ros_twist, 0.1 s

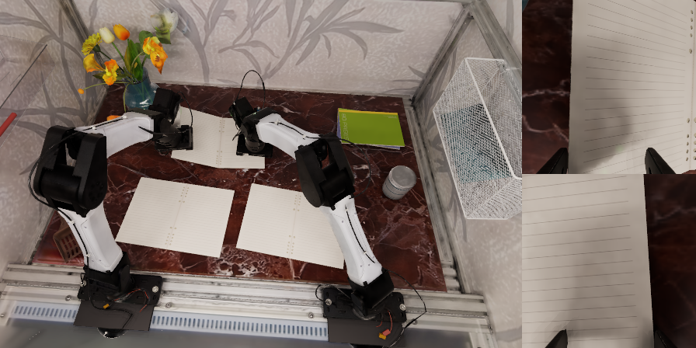R 450 -1 16, 35 3 -94, -2 -100 -4, 65. L 425 225 67, 44 -6 -90, 9 -99 11, 59. Camera -162 -43 860, 53 2 -85, 6 -100 2

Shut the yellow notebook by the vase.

right_twist: {linear: {x: 0.000, y: -0.008, z: 0.002}, angular: {x: 0.00, y: 0.00, z: 0.00}}
right_gripper: {position: 0.064}
left_twist: {linear: {x: 0.000, y: -0.034, z: 0.073}, angular: {x: -0.10, y: -0.01, z: 0.05}}
left_gripper: {position: 0.059}
